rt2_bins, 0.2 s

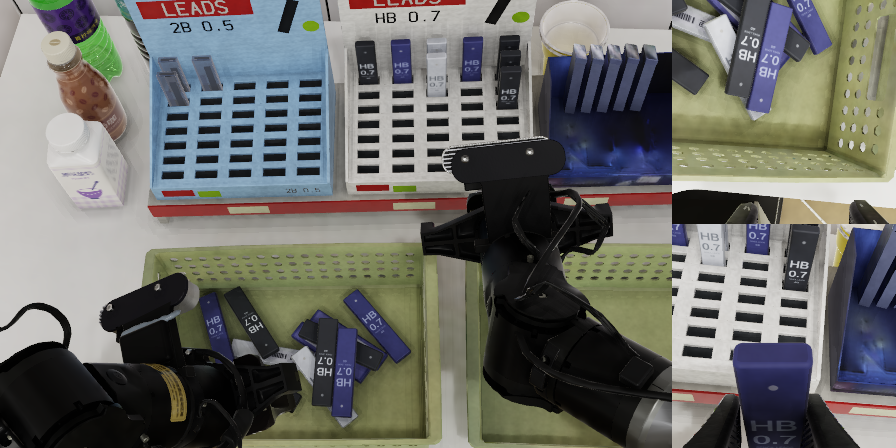R 372 -42 203, 81 5 -58, 12 -99 9, 19. L 177 144 193, 29 -37 -88, 23 -87 44, 30. Camera -3 -3 879, 44 14 -89, 10 -99 -10

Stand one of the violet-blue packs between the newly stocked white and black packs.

0 146 137 119 139 117 123 236 133 134 125 140 120 123 179
